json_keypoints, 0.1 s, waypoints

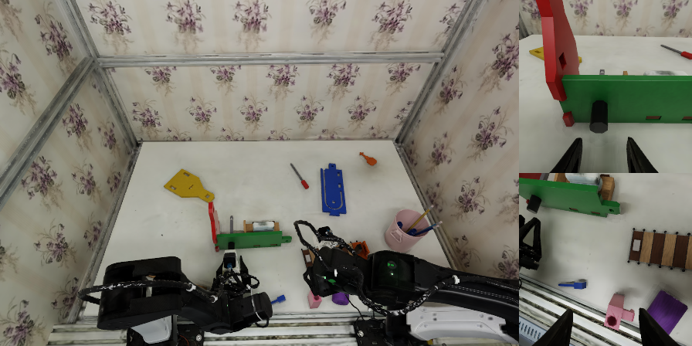R 116 -98 146, 41 32 -85, 30 -93 -21, 61. L 194 130 55, 97 5 -25, 5 -100 2, 42. Camera -149 59 875, 64 -2 -77, -2 -100 0
{"right": {"points": [67.1, -136.2, 248.1, 104.3, -60.0, 154.0, 128.4, -135.8, 137.2]}, "left": {"points": [78.4, 124.4, 85.4, 196.1, 99.0, 55.9, 192.9, 160.7, 54.8]}}

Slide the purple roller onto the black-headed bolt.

{"right": {"points": [47.4, -172.1, 228.7, 101.4, -119.2, 126.9, 96.4, -199.7, 115.1]}, "left": {"points": [79.0, 127.2, 83.2, 196.7, 104.3, 52.3, 192.9, 165.4, 53.1]}}
